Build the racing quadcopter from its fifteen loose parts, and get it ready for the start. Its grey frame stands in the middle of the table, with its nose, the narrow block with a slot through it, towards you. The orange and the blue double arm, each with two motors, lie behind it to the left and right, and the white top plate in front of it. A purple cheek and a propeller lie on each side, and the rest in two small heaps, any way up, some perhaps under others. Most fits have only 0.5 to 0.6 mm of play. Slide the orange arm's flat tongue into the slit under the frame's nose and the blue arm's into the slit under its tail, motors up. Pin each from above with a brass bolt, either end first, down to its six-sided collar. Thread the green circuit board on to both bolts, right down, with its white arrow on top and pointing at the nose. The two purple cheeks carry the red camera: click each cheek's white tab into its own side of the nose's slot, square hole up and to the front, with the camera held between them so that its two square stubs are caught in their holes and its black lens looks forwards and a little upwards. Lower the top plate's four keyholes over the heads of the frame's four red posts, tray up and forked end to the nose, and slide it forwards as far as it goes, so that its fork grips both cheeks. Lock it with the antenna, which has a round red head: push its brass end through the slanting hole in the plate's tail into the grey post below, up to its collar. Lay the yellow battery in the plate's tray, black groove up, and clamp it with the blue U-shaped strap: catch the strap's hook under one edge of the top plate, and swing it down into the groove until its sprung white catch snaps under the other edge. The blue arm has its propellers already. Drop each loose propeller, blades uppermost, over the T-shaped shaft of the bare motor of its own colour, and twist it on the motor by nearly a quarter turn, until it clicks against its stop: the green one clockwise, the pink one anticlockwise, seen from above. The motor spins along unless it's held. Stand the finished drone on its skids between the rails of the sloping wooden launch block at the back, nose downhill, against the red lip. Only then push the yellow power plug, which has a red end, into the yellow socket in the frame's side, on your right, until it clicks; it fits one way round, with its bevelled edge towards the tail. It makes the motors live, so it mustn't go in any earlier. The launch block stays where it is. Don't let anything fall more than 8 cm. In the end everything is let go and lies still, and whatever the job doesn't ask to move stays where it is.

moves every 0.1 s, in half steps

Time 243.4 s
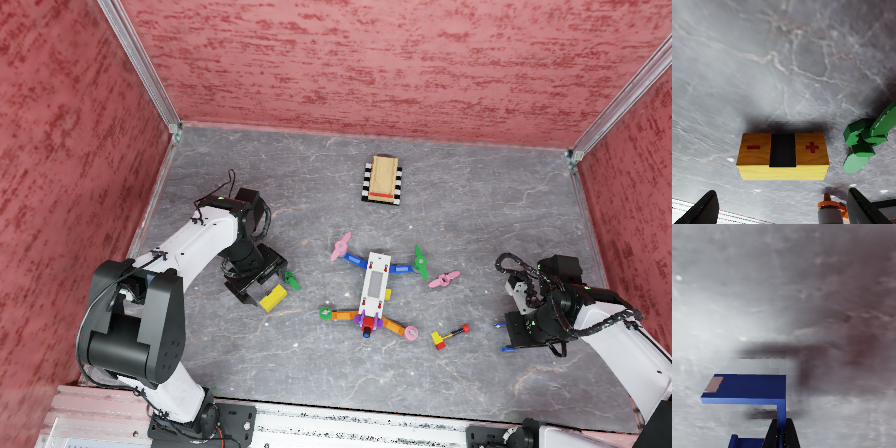C562 R598703289500600501600500509003 L466697312524594475569502572075

hold
hold
R500506500
R498512499
R498512499
R498516499502500501497
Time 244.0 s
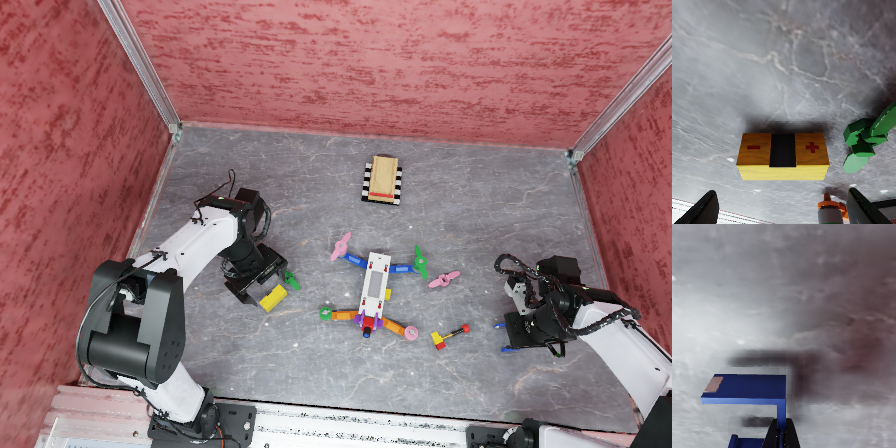C562 R598704289500600501600500509003 L466697312524594475569502572075

R498516499
R498514499
R499508502
R499504502
hold
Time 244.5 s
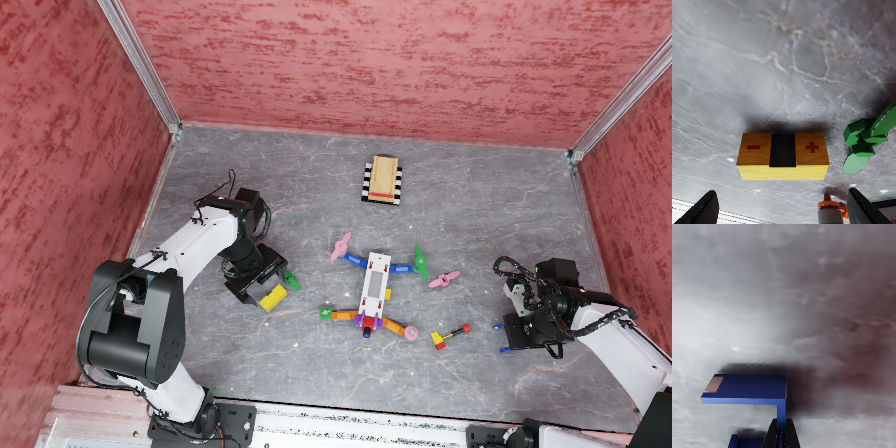C562 R598706289500600502600500509003 L466697312524594475569502572075

hold
hold
hold
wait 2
R498500499499500502523
R498500499499500502523
